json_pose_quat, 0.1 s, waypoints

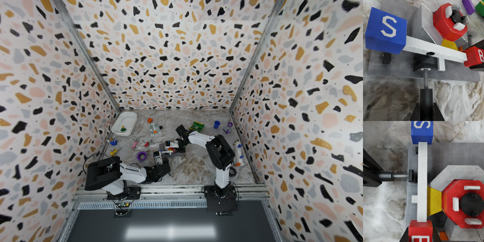R 267 -14 55, -7 50 -86, 100 9 -2, 22. L 195 49 30, 74 -28 -61, 8 -86 50, 14. Camera -138 -48 898, 64 -2 -77, -1 -100 1
{"right": {"position": [0.267, -0.014, 0.055], "rotation": [0.201, -0.652, -0.712, -0.167], "gripper": 0.022}, "left": {"position": [0.195, 0.049, 0.030], "rotation": [0.220, 0.886, 0.142, 0.384], "gripper": 0.014}}

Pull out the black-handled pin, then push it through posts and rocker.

{"right": {"position": [0.262, -0.017, 0.041], "rotation": [0.205, -0.656, -0.710, -0.154], "gripper": 0.000}, "left": {"position": [0.195, 0.048, 0.029], "rotation": [0.214, 0.888, 0.140, 0.381], "gripper": 0.000}}
